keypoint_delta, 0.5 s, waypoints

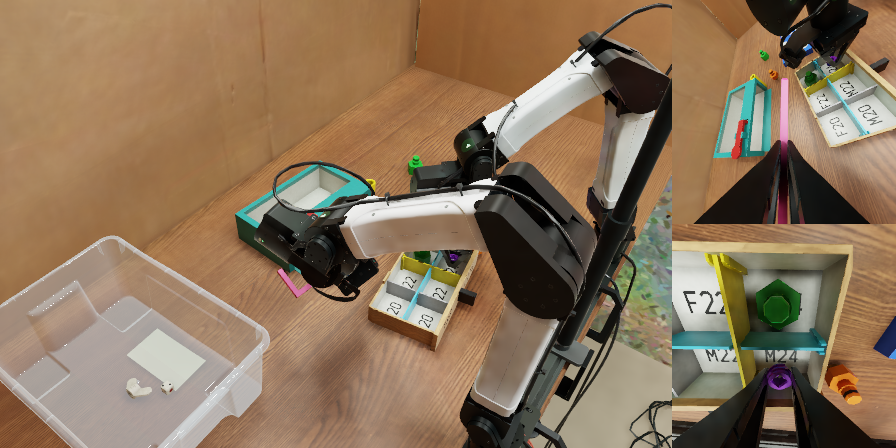R 227 737 735, 1 100 0, 45 0 89, 23. L 31 616 631, 27 59 76, 61 51 -61, 8. Camera 779, 0 66 75, 100 0 0

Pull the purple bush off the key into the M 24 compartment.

R500519499507499510497499490 L500500500495496505504504495
